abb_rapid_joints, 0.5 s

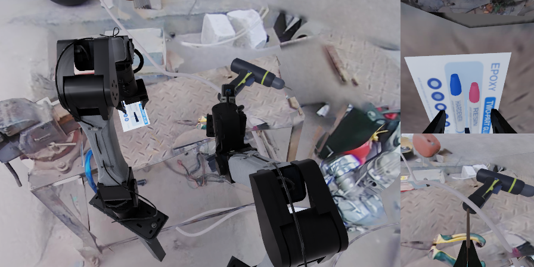R joints 46 98 44 28 16 7, 350 100 107, 79 44 -43, 49 -87 1, 3. L joints 34 109 71 -54 0 -16, 273 385 16, -3 -2 -100, 77 -64 0, 55. Camera -104 -88 771, 45 27 -85, 51 -86 0
T_ROB_R: MoveAbsJ [46.3,97.6,43.7,27.6,15.7,7.0], vmax, fine, tool0;
T_ROB_R: g_MoveTo 3.0;
T_ROB_L: MoveAbsJ [34.2,109.4,71.2,-53.7,0.3,-15.6], vmax, fine, tool0;
T_ROB_L: g_MoveTo 55.2;

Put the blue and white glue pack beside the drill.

T_ROB_R: g_MoveTo 0.0;
T_ROB_L: MoveAbsJ [34.2,110.1,70.0,-51.7,-0.3,-15.6], vmax, fine, tool0;
T_ROB_L: g_MoveTo 15.5;
